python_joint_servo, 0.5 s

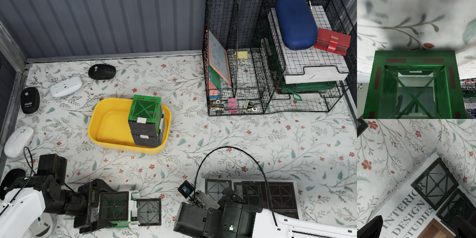R joints 70 82 56 -55 25 24, 154 -78 97, 42 -1 -91, 63 -71 30, 88. L joints 1 77 36 -51 44 -88, 183 186 62, 0 -71 -70, 100 0 0, 77. Camera -5 11 864, 49 -1 -87, -5 -100 -1
right.servo_j([1.221, 1.426, 0.976, -0.963, 0.428, 0.421])
right.gripper.move(0.088)
left.servo_j([0.021, 1.345, 0.629, -0.882, 0.768, -1.531])
left.gripper.move(0.077)

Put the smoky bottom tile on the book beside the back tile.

right.servo_j([1.122, 1.449, 0.906, -0.500, 0.122, -0.045])
right.gripper.move(0.089)
left.servo_j([0.025, 1.339, 0.627, -0.884, 0.733, -1.528])
left.gripper.move(0.036)
